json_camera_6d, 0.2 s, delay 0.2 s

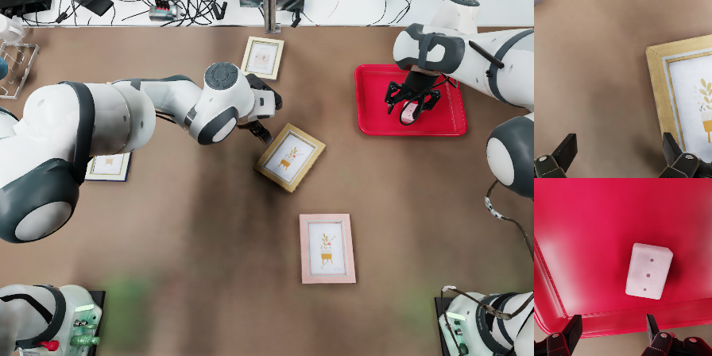R 412 -197 1042, -6 56 83, 98 19 -5, 71. L -37 -141 1034, 16 20 97, 72 65 -25, 89. Camera 973, -3 -36 -93
{"right": {"position": [0.412, -0.197, 1.042], "rotation": [0.186, -0.810, 0.557, 0.980, 0.190, -0.052], "gripper": 0.071}, "left": {"position": [-0.037, -0.141, 1.034], "rotation": [0.679, -0.734, 0.033, 0.716, 0.650, -0.254], "gripper": 0.089}}

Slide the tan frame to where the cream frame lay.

{"right": {"position": [0.455, -0.226, 1.052], "rotation": [0.357, -0.735, 0.576, 0.931, 0.332, -0.153], "gripper": 0.072}, "left": {"position": [0.089, -0.163, 1.043], "rotation": [0.590, -0.807, 0.000, 0.785, 0.574, -0.236], "gripper": 0.089}}
